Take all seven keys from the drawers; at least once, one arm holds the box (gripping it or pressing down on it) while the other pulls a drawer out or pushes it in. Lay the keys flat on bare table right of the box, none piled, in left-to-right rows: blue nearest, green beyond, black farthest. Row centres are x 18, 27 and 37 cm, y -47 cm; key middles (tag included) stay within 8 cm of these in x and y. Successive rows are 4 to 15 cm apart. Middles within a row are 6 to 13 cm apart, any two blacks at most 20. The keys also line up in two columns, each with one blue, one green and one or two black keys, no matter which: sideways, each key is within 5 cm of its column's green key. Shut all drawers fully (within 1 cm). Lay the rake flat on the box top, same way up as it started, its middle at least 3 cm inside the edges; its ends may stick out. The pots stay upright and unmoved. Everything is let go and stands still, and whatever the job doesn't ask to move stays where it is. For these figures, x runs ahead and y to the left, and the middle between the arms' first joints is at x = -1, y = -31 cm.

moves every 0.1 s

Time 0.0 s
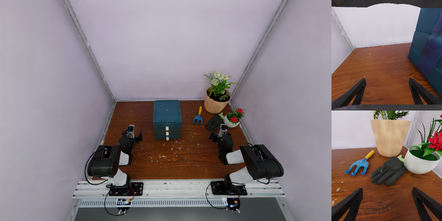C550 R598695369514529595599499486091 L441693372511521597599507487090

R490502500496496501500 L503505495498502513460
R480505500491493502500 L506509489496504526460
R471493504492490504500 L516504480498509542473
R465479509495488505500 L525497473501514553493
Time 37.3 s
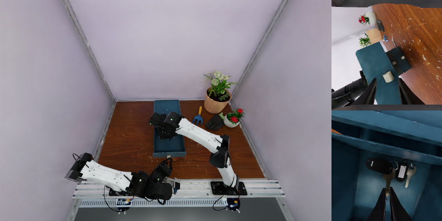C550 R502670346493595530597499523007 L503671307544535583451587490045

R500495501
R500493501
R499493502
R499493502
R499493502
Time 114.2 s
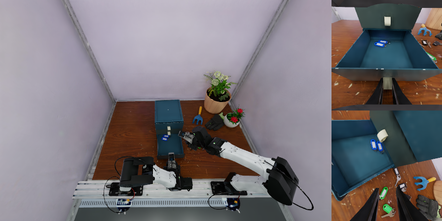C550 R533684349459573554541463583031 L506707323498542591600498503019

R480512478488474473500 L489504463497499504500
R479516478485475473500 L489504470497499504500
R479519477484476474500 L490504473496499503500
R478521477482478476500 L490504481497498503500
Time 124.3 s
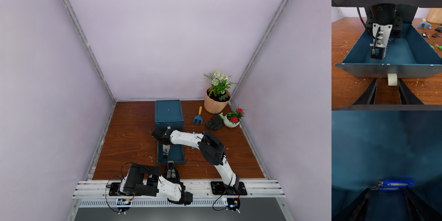C550 R499714354505591541401500512063 L504708311496545589600501503043

R503501501500501499495
R503502501500500498495
R503494501500500499507
R503487501
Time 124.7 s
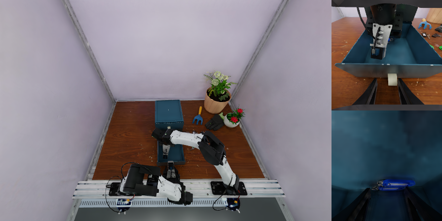C550 R499714354505591541401500512062 L504708311496545589600501503043

R504478498
R504469496
R503471496
R501474497
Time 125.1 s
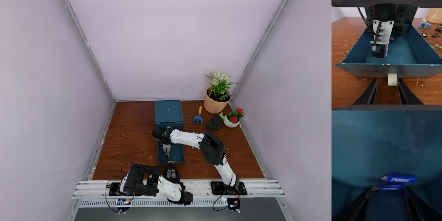C550 R500712353508591540401504512062 L504708311496545589600501503043

R499477499502501502500
R498479500502501503500
R497479500502501503500
R497481500502500503500
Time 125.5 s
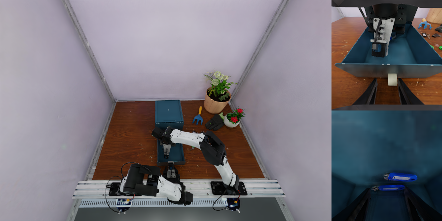C550 R501711353509592539401504512062 L504708311496545589600501503043

R497481500503500503500
R497481500503500504500
R497481500503501504500
R497481500503501504500
R497482500503501504500
R497482500503500503500
R497482500503500503500
R497482500503500503500
R497482501503501504500
R498485497503501504500
R499489494503501504500
R501480490502510507500
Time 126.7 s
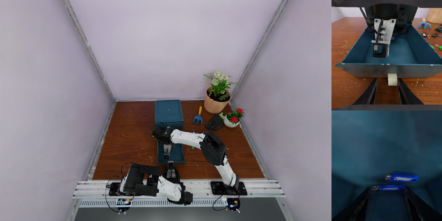C550 R502712352509592539401505513062 L504708311496545589600501503043

R502470488501519511500
R500461482501532518500
R499456475501541523500
R499455468498548527500
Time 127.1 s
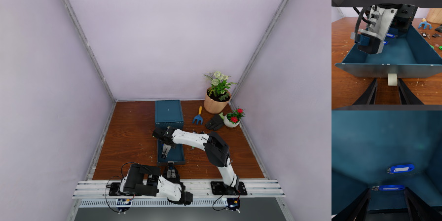C550 R503705349508592538409492540062 L504708311496545589600501503043

R502457463495552529500
R515457463489544526500
R527458463484534522500
R547461478484520515500
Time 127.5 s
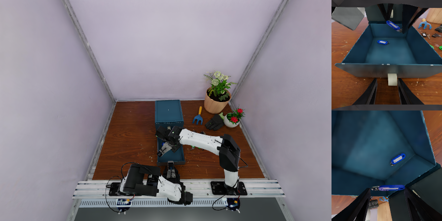C550 R507692341500596529434478572062 L504708311496545589600501503043

R562464494487510511500
R575482500491494500500
R577497496495478492500
R571514483496472486500
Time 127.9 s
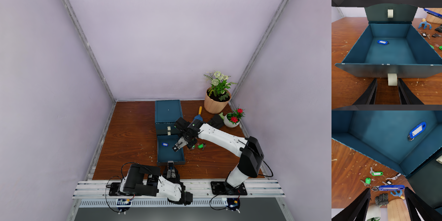C550 R532688343502598521434485574062 L504708311496545589600501503043

R566522476497473483500
R561527474500483485500
R559528476504493487500
R550529479506500490500
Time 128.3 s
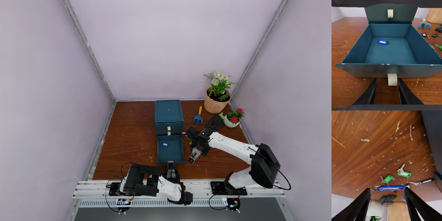C550 R553700331517597516423503563062 L504708311496545589600501503043

R541529481508503492500
R527527486505502495500
R519524488503502496500
R507516496503501499500
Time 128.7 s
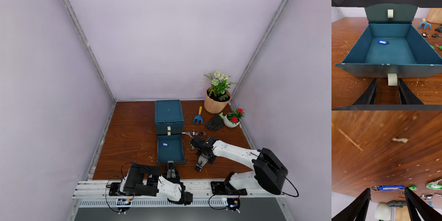C550 R564710324526595516423510564062 L504708311496545589600501503043

R501511500504501501500
R498508502503501502500
R498508502503501502500
R499506501
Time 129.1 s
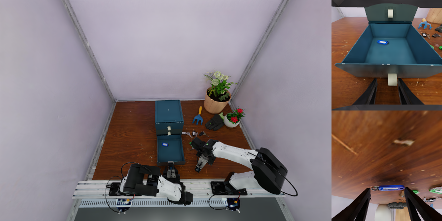C550 R564713325525595518423508564062 L504708311496545589600501503043

R499504500
hold
hold
R501500498
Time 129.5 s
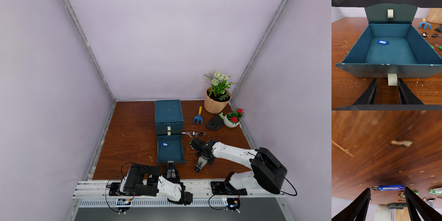C550 R564714325524595519423507564062 L504708311496545589600501503043

R501500498
R501500498
R501500498
R501500498
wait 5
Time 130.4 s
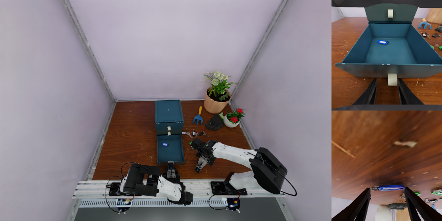C550 R565714325525595519424507565062 L504708311496545589600501503043

hold
hold
hold
hold
